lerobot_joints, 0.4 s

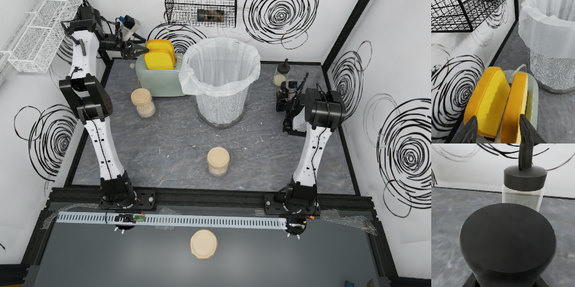R joints -8 130 48 68 -19 -4, 512 -318 39, 95 20 -24, 20 -98 -1, 38. L joints 12 134 139 -66 62 70, 539 271 267, 41 -81 -42, -91 -37 -18, 46. Camera -199 -24 863, 47 1 -88, 3 -100 1
{"right_j1.pos": -7.8, "right_j2.pos": 130.0, "right_j3.pos": 48.1, "right_j4.pos": 67.7, "right_j5.pos": -18.8, "right_j6.pos": -3.8, "right_grip.pos": 41, "left_j1.pos": 12.2, "left_j2.pos": 134.1, "left_j3.pos": 139.0, "left_j4.pos": -65.8, "left_j5.pos": 61.6, "left_j6.pos": 69.5, "left_grip.pos": 49}

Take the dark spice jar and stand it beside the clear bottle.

{"right_j1.pos": -8.4, "right_j2.pos": 130.9, "right_j3.pos": 49.0, "right_j4.pos": 68.7, "right_j5.pos": -18.7, "right_j6.pos": -3.6, "right_grip.pos": 29, "left_j1.pos": 12.3, "left_j2.pos": 133.5, "left_j3.pos": 139.0, "left_j4.pos": -66.1, "left_j5.pos": 61.8, "left_j6.pos": 69.3, "left_grip.pos": 49}
